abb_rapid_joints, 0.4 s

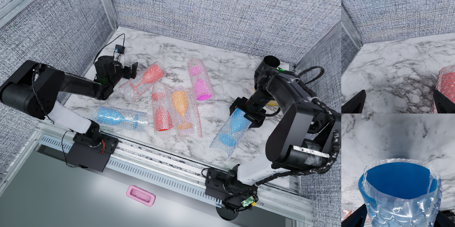R joints 2 97 70 -71 -4 25, 261 -284 84, -15 6 -99, -40 -92 0, 86. L joints -4 84 21 45 -8 6, 387 298 123, 95 6 -30, 2 -99 -14, 93. Camera -91 -80 710, 41 13 -90, 30 -95 0
T_ROB_R: MoveAbsJ [2.0,97.3,69.6,-70.9,-4.1,24.8], vmax, fine, tool0;
T_ROB_R: g_MoveTo 85.8;
T_ROB_L: MoveAbsJ [-4.3,84.1,20.9,45.4,-7.9,6.1], vmax, fine, tool0;
T_ROB_L: g_MoveTo 92.6;

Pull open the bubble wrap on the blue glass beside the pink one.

T_ROB_R: MoveAbsJ [2.1,97.2,68.6,-69.1,-3.9,25.3], vmax, fine, tool0;
T_ROB_R: g_MoveTo 84.4;
T_ROB_L: MoveAbsJ [-6.8,82.5,21.5,43.2,-10.0,5.1], vmax, fine, tool0;
